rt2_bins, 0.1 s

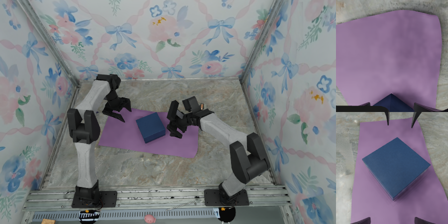R 313 -70 99, 19 72 -67, 97 -26 0, 74. L 409 186 85, -8 -8 -99, 93 -36 -5, 74. Camera -132 -47 922, 56 1 -83, -1 -100 -1

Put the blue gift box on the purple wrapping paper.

0 128 128 128 128 128 128 2 128 128 128 128 128 128 0
